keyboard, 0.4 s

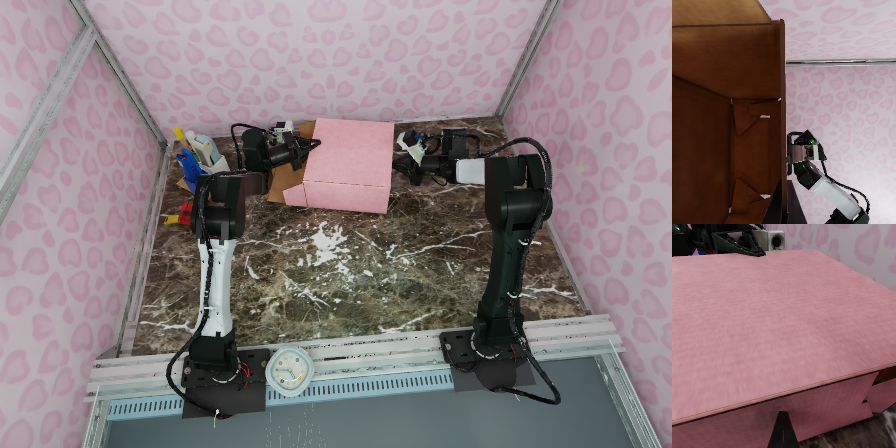R 143 789 680, -87 35 35, 37 -1 93, 0. L -74 745 727, 92 -1 38, -1 -100 0, 2. Camera 869, -2 85 52, 100 3 0

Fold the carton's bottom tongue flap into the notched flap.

R> a12 r4 s7 q2 j1 L> d8 f2 s6 e2 x2
